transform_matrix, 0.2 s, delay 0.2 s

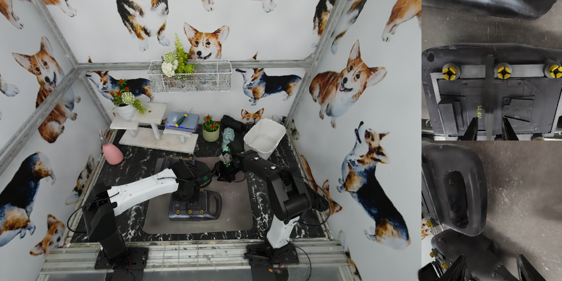R 319 -82 80, 5 66 -75, -8 -75 -66, 52. L 199 42 114, 14 8 -99, -2 -100 -8, 24. Camera -127 -58 880, 65 -1 -76, -2 -100 -1
right matrix: 0.996 -0.077 0.049 0.319 -0.090 -0.749 0.656 -0.082 -0.014 -0.658 -0.753 0.080; gripper: 0.052
left matrix: 0.991 -0.021 0.136 0.199 -0.031 -0.997 0.075 0.042 0.134 -0.079 -0.988 0.114; gripper: 0.024

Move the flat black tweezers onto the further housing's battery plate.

right matrix: 0.996 -0.077 0.048 0.319 -0.090 -0.750 0.655 -0.082 -0.015 -0.657 -0.754 0.080
left matrix: 0.995 -0.025 0.095 0.198 -0.038 -0.989 0.140 0.044 0.090 -0.143 -0.986 0.088
